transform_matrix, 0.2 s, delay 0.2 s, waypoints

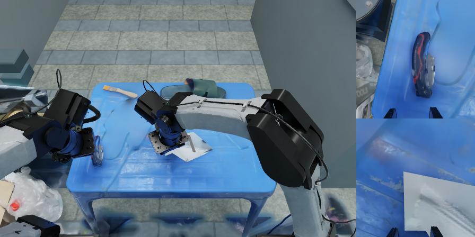R 291 34 35, 21 10 -97, 44 -90 0, 31. L 244 265 107, 40 10 -91, 24 -97 -1, 32. Camera -85 -1 692, 59 0 -81, 0 -100 0
right matrix: 0.870 0.444 0.215 0.291 0.432 -0.896 0.102 0.034 0.238 0.004 -0.971 0.035; gripper: 0.031
left matrix: 0.886 0.238 0.398 0.244 0.215 -0.971 0.103 0.265 0.411 -0.006 -0.912 0.107; gripper: 0.032

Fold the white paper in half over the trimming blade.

right matrix: 0.878 0.433 0.204 0.294 0.422 -0.901 0.099 0.040 0.227 -0.001 -0.974 0.016; gripper: 0.032
left matrix: 0.890 0.238 0.390 0.244 0.214 -0.971 0.106 0.265 0.403 -0.011 -0.915 0.107
